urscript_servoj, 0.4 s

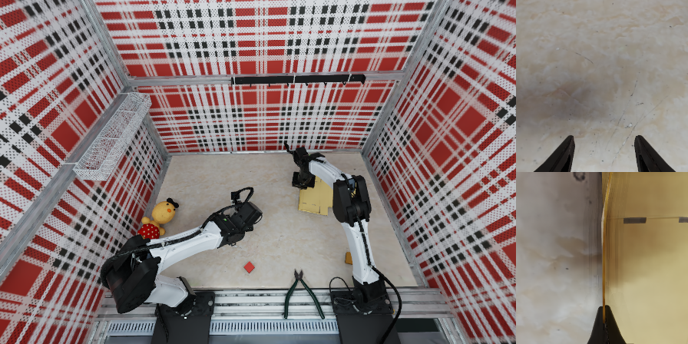R joints 18 137 115 -58 3 30, 483 -163 35, 18 0 -98, -23 -97 -4, 1. L joints -49 81 48 -29 -31 -47, 276 120 121, 66 2 -75, 9 -99 5, 57. Camera -123 35 884, 64 1 -77, 0 -100 -2
servoj([0.3062, 2.3990, 2.0022, -1.0049, 0.0573, 0.5287]) # right
rq_move(252) # right
servoj([-0.8572, 1.4053, 0.8455, -0.5016, -0.5359, -0.8197]) # left
rq_move(103) # left

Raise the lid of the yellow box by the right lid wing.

servoj([0.3985, 2.3972, 2.0061, -1.0360, 0.0943, 0.8340]) # right
rq_move(255) # right
servoj([-1.0400, 1.6019, 1.1526, -0.9480, -0.4691, -1.2190]) # left
rq_move(105) # left
